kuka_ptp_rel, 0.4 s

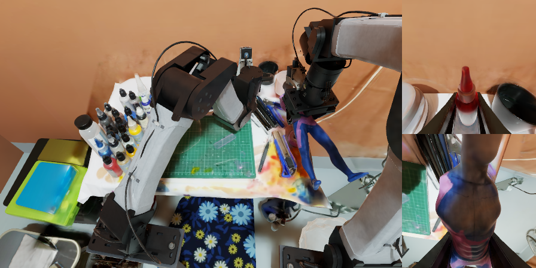R joints 9 104 76 -58 -1 -10, 338 -151 83, 7 3 -100, 33 -95 0, 55. L joints -29 142 73 60 -36 -5, 556 11 61, 99 12 -11, 12 -99 1, 33. Camera -79 -3 569, 57 17 -81, 17 -98 -9

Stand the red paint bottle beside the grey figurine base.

R: GRIP(30.1)
L: PTP_REL {A1 -0.31, A2 -1.24, A3 0.08, A4 -0.62, A5 -0.34, A6 -0.22}
L: GRIP(26.4)
